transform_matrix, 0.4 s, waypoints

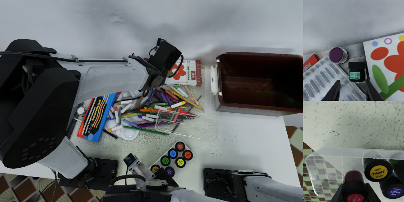R -27 10 43, 0 4 -100, 74 -67 -3, 33. L 383 55 52, 64 14 -76, -11 -95 -27, 39. Camera 50 2 557, 36 8 -93, 8 -100 -5
right matrix: 0.674 0.739 -0.002 -0.027 0.738 -0.673 0.041 0.010 0.029 -0.029 -0.999 0.043; gripper: 0.033
left matrix: 0.760 -0.115 0.640 0.383 -0.262 -0.955 0.140 0.055 0.595 -0.274 -0.756 0.052; gripper: 0.039

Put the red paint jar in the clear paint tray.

right matrix: 0.704 0.710 0.005 -0.014 0.710 -0.704 -0.037 -0.020 -0.023 0.029 -0.999 0.025; gripper: 0.023
left matrix: 0.772 -0.138 0.621 0.380 -0.288 -0.946 0.147 0.053 0.567 -0.292 -0.770 0.039; gripper: 0.038
